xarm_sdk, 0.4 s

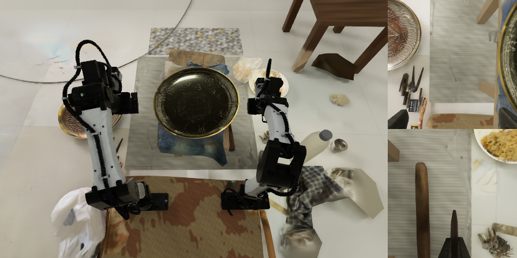R 383 -269 216, 54 0 -84, 1 -100 0, 7. L 274 250 388, 49 -5 -87, 3 -100 7, 90. Camera -148 18 1016, 46 -2 -89, -1 -100 1
right.set_servo_cartesian([383.4, -269.3, 216.1, 179.9, -32.7, 0.7])
right.set_gripper_position(59)
left.set_servo_cartesian([273.9, 250.1, 387.7, 175.5, -29.1, 3.8])
left.set_gripper_position(813)

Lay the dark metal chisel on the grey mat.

right.set_servo_cartesian([403.0, -269.0, 167.5, 181.8, -37.2, 4.8])
right.set_gripper_position(0)
left.set_servo_cartesian([262.9, 233.2, 380.2, 163.4, -26.0, 12.4])
left.set_gripper_position(731)
